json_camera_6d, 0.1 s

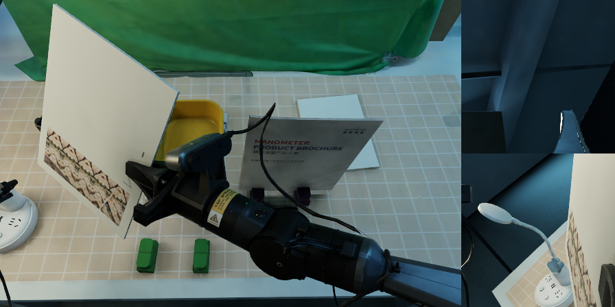R -129 20 471, -86 -36 36, 48 -35 80, 5. L -333 -46 318, -12 -93 -34, 29 -36 88, 45. Camera 732, -1 -52 -86
{"right": {"position": [-0.129, 0.020, 0.471], "rotation": [0.156, -0.864, -0.479, 0.485, -0.355, 0.799], "gripper": 0.005}, "left": {"position": [-0.333, -0.046, 0.318], "rotation": [0.949, -0.001, -0.315, 0.293, -0.363, 0.884], "gripper": 0.045}}

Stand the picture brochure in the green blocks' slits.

{"right": {"position": [-0.116, 0.045, 0.480], "rotation": [0.111, -0.799, -0.591, 0.451, -0.489, 0.747], "gripper": 0.000}, "left": {"position": [-0.337, -0.047, 0.324], "rotation": [0.945, -0.019, -0.326, 0.299, -0.354, 0.886], "gripper": 0.045}}
